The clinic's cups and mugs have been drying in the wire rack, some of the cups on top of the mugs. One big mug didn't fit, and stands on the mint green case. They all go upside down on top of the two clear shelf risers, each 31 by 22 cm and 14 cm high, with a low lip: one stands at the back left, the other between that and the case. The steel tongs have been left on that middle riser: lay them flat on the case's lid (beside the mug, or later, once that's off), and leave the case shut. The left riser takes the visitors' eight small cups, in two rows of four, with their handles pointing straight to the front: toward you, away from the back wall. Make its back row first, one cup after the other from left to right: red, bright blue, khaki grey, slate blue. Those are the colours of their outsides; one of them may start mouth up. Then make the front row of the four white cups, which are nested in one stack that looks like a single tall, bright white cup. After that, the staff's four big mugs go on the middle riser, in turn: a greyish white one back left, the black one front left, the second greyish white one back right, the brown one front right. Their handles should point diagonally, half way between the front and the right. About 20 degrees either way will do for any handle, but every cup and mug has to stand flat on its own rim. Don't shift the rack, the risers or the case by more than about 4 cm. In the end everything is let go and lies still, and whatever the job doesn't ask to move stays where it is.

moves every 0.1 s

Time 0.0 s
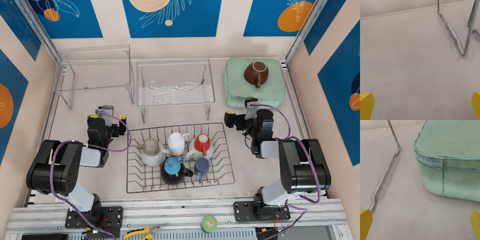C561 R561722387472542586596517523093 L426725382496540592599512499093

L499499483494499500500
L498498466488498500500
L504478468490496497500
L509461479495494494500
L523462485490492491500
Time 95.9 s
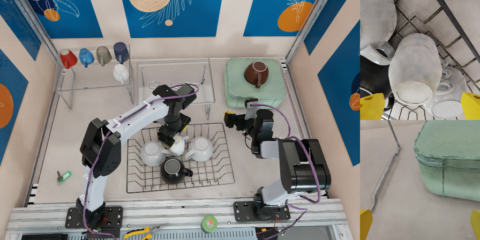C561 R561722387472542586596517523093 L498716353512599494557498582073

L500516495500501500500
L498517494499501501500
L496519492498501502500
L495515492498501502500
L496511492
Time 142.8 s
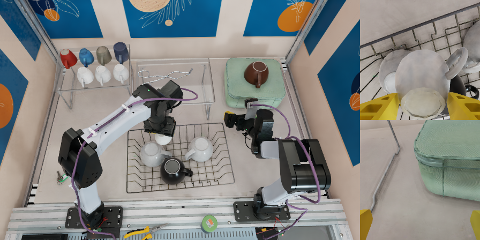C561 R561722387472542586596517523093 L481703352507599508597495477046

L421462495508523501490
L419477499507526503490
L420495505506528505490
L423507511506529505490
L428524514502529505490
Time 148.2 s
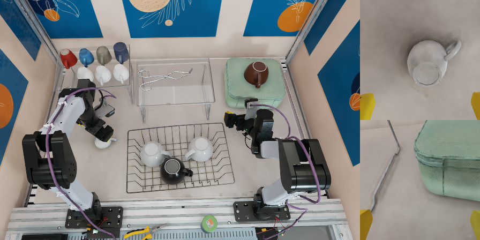C561 R561722387472542586596517523093 L418720360494600503585507448092

L493506498510454518500
L492509499515449520500
L491507502521447519500
L491505506526447519500
L491503506531448517500
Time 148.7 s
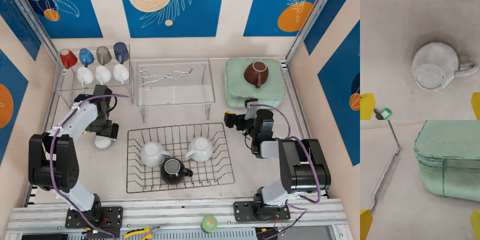C561 R561722387472542586596517523093 L418723359470595507596529502092

L491503507534449516500
L491502507538451514500
L492501508541453513500
L492500508544455510500
L493498508547456508500
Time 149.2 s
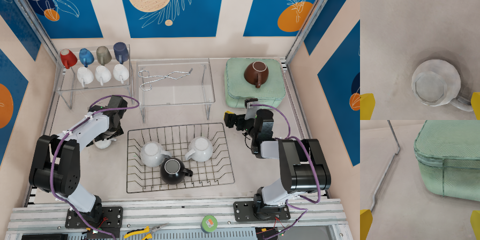C561 R561722387472542586596517523093 L419726358450584520575530559092

L494499508548460506500
L495499509548464504500
L494510509537473502500
L493520510527481500500
L493524507515489500500
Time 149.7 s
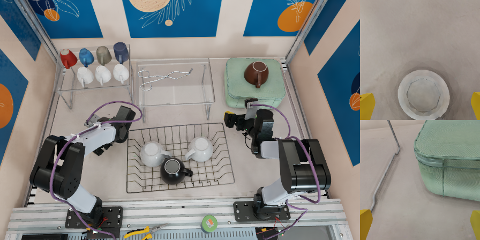C561 R561722387472542586596517523093 L419730360441574533550502587092

L493527502505495501500
L494520500501497502500
L494513499501498502500
L494510498501498502500
L494510497500498502500
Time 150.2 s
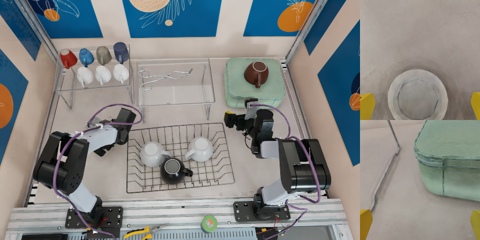C561 R561722387472542586596517523093 L419734361441573534548498587092

L494510496499498503500
L494509496499498503500
L495508496499499503500
L495504497
L496501500
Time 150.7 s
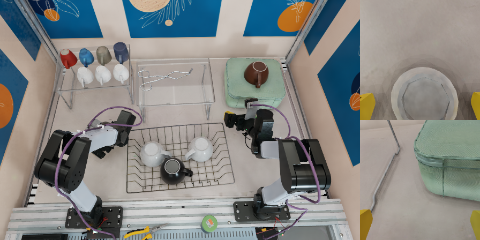C561 R561722387472542586596517523093 L418736359440573532548500588092

L497498501
L498498501
hold
hold
hold
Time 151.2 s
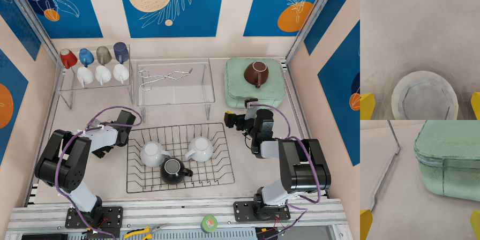C561 R561722387472542586596517523093 L417736360439572533548500588092

hold
hold
L501500500500500500460
L501500500500500499460
L501500501500500499460
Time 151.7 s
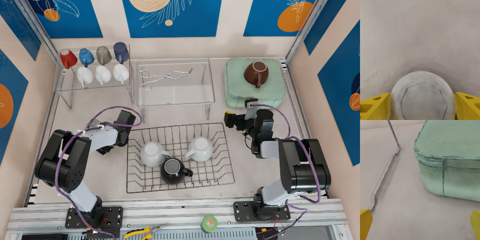C561 R561722387472542586596517523093 L417736360439572533547500588059

L501500500500500500460
L501500500500500500460
L501500500500500500460
L500497499
L499494498499500501490
L501477500496503499490
L503460501493506498490
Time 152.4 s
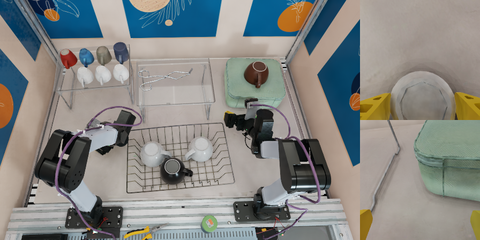C561 R561722387472542586596517523093 L417735359438572531548502588059

L507439511488513493490
L510424520485520488490
L510425531482527485490
L510434533479533483490
L509439538482540482490
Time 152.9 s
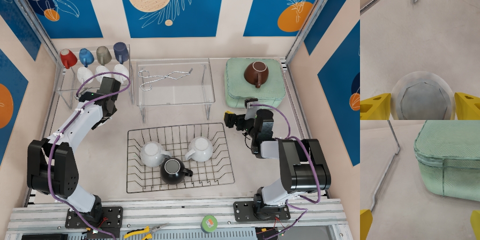C561 R561722387472542586596517523093 L418706375457583535565502576059

L510442542485546482490
L506445547492552483490
L504443552499557484490
L496446555508563488490
L491448557516566491490
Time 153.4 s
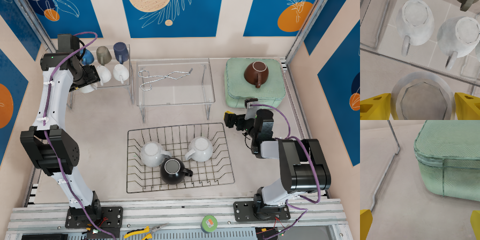C561 R561722387472542586596517523093 L410684398492588546594491534059

L482457553523569497490
L476462551530569501490
L472477540532564505490
L471487532534558506490
L478501523528545506490
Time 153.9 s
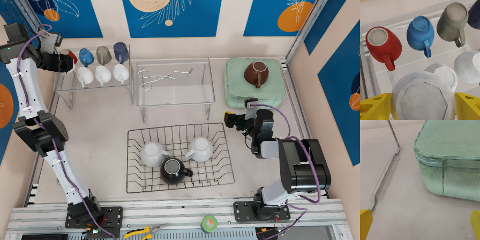C561 R561722387472542586596517523093 L388680415523575563595495471059

L483505521524534505490
L498499516521523504490
L507489516522515504490
L514489512518511502490
L515480507517509501490
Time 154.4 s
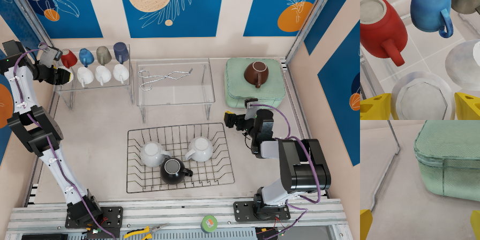C561 R561722387472542586596517523093 L381698416532573560590496457059

L515465509519508502490
L516462507519508502490
L509481503510505502490
L502501499501502502490
L502499499
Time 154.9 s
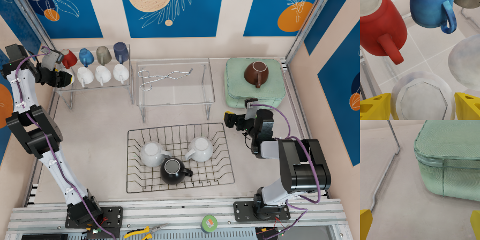C561 R561722387472542586596517523093 L382700416531572562590498456059

L502498499
L504498500
L504498500
L505497500
L504497500
L504498499
L503498499
L503498499
L503498499
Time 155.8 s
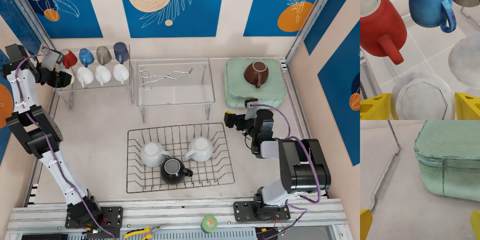C561 R561722387472542586596517523093 L381700416531572562589500455059

L503498499
L502498499
L502498499
L502498499
L502498499
L502499499
L502498499
L502499499
L502499500
L502499500
L501499500
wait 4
R495489498498495498500 L498492503503499500514
R490478496495491495500 L494486505506499501512
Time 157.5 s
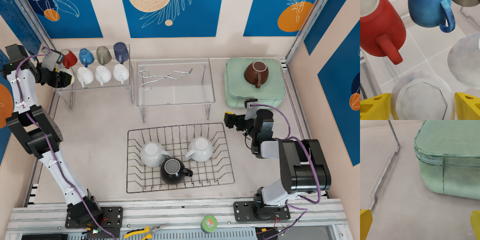C561 R561722386471544585596517523093 L382700416531573561589500455065

R478459506494484492500 L495486504506499501511
R468444518494478489500 L495484503506499501500
R457449525490473487491 L494474499505500501500
R452464523485470486491 L493462495505500500500
R447476518482467484478 L492455491505500500500
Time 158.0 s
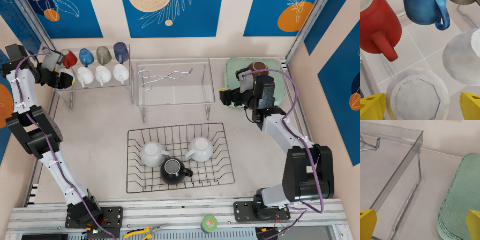C561 R549694400457546578588504546080 L383698414532573560589498455070

R443484513480464483483 L491455490505501500500
R436487505481460482470 L491444485508500502500
R431487499483456483479 L492430482512499503500
R428500491486454484466 L505432487514493504500
R428513485487454486476 L517434494516488504500
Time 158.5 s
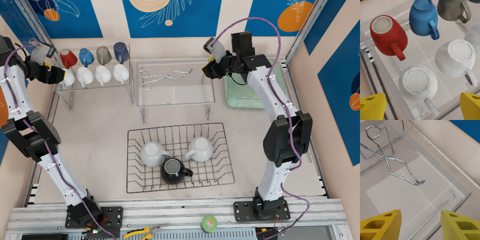C561 R522680412439562549557492581030 L382683408528572564590502457070

R433527484490460489487 L536440490519484502500
R437532488494467492500 L546444490521482501500
R452532495497480495500 L552453481524482498500
R463527506500491498500 L548453476527481496500
R478521503499496499500 L543470466526483493500
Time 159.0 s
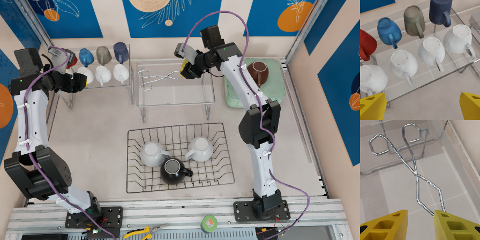C561 R501689413433569529530489595024 L409673392520563575595505470070

R488516502498498499500 L541482462525485491500
R493510501 L533502464517491492500
R495508502 L527515469510496493500
R495508501 L511503490508496496500
R496508501 L500492505508496497500
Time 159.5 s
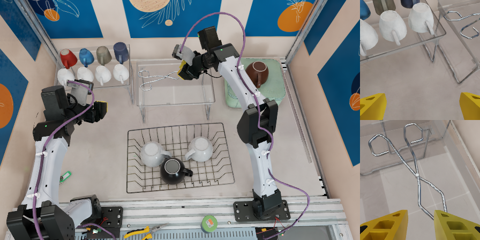C561 R500690413433569528529489595024 L425683372522558578597498474070

R496508501 L494480515510496499500
R496508501 L493478516511496500500
R496508500 L493479515510496500500
R497506499 L493480514510496500500
R499503499 L494482512509497500500
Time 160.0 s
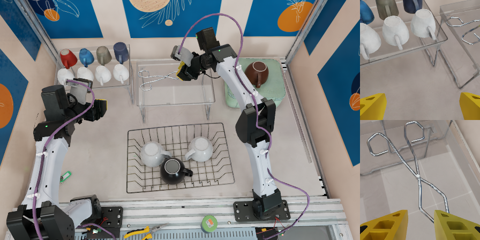C561 R498692414433569527528490595024 L424681374521555581597498476070

L495485510507498500500
L497489507505499500500
L498492505503500500500
L499495503
L499497502
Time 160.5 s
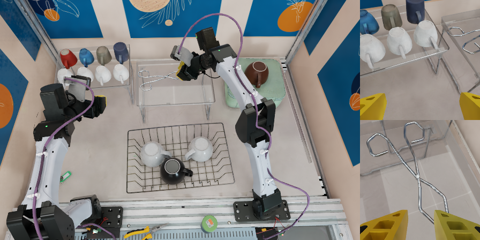C561 R498692414433569527528490595024 L424678376520551584597499477070

L499498502
L499498501
L500498501
hold
hold
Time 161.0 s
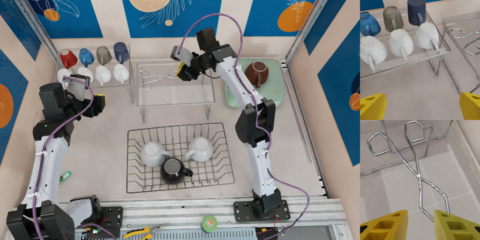C561 R498692413433569527528490595024 L423678376520550584597500478070

hold
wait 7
R495508506
R489517511501501501500
R484523513
R480523513502501501500
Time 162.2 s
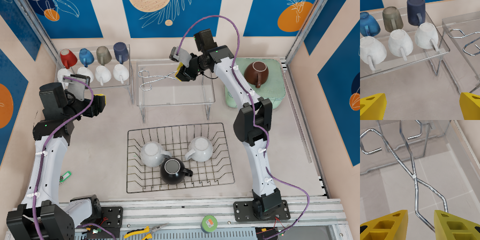C561 R497697416434570527528490595024 L423678376520550584597499477070

R481528509500500501500
R484531505499500500500
R489522503
R493515501501501501500
R495508500
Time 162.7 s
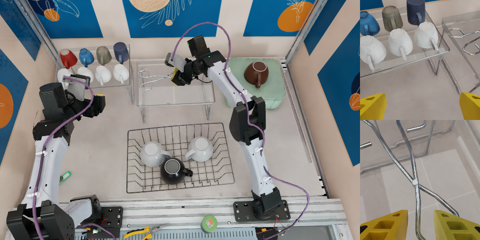C561 R492704417434570526527490596024 L424678376520550584597499477070

R497503499502501502500
R499501496
R501501494
R501501494
R501502494
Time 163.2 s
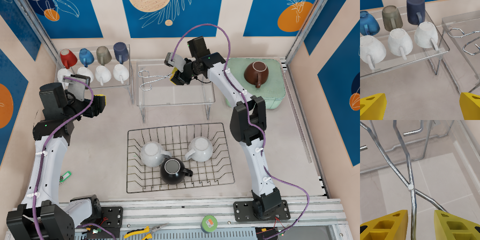C561 R492704418432568528527488595024 L424678376520550584597499477070

R501502494
R501501494
R501501494
R501502494
R501502494497500499500
R500501495497500499500
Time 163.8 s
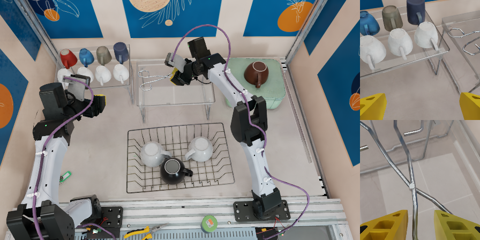C561 R492704418432568528528488595024 L424678376520550584597499477070

R500501495
R500501496
R500501496
R500500497
R500500497
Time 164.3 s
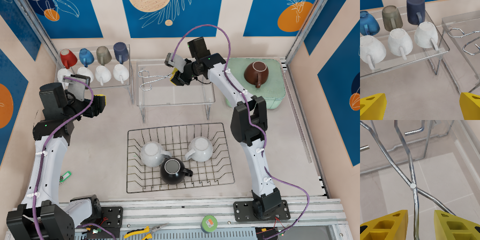C561 R492704417433568528528489595024 L424678376520550584597499477070

R500500498
hold
hold
hold
R500500502
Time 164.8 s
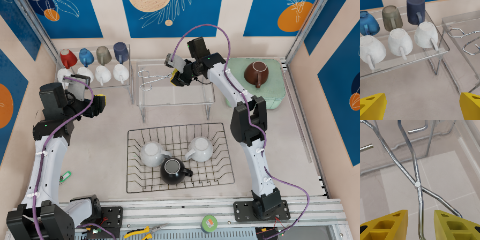C561 R492705416433569527528490596024 L424678376520550584597499477070

R500500502
R500500502
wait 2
R500501501500500500476
R500500501500500500476
R500500502501500500491
R500500503501500500495
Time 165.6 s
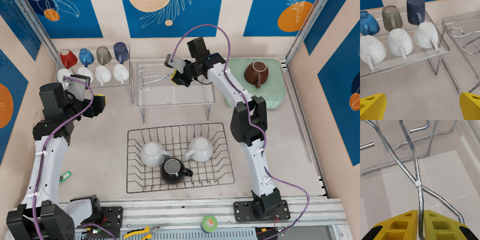C561 R492705416433570526528491596005 L424678376520550584597499477070

R500500503501500500495
R500500503501500500495
R498482506506499503495
R496465509510498506495
R498461509508500505495
R499459509505502504495
R514438512506512504495
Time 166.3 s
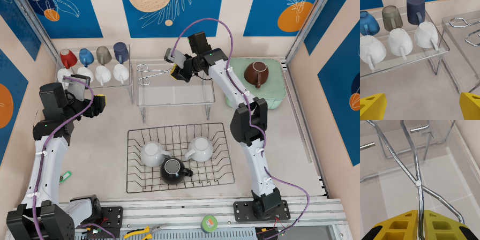C561 R492695417432567530529487595005 L424678376520550584597499477070

R530425515505523505495
R550437519499540504495
R565441524497553504495
R582451526497563504495
R591458525498568505495
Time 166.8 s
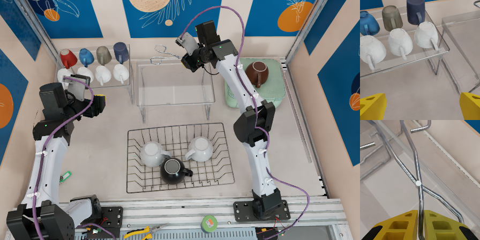C561 R508685423455573552570492571005 L424678376520550584597499477070

R595463523503571507495
R596465521508572508495
R598470514513572508495
R598469510519572508495
R596471502524568507495
